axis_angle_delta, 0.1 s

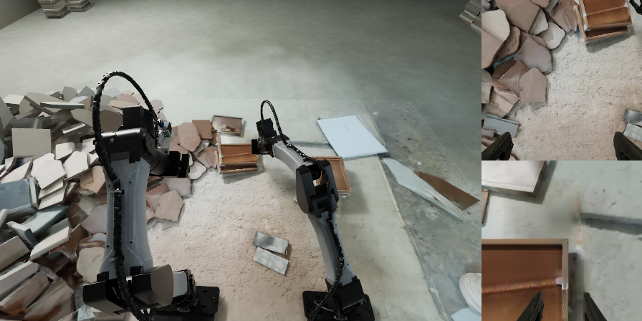R 597 7 71, 62 22 -75, 17 -97 -15, 38. L 276 268 318, 46 -3 -89, -1 -100 3, 93. Camera -101 43 824, 64 4 -77, 4 -100 -2

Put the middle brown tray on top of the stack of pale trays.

right position: -0.2 -0.1 -0.1; rotation: -0.38 0.72 -0.58 0.5; gripper: 3.9
left position: 0.0 0.0 0.0
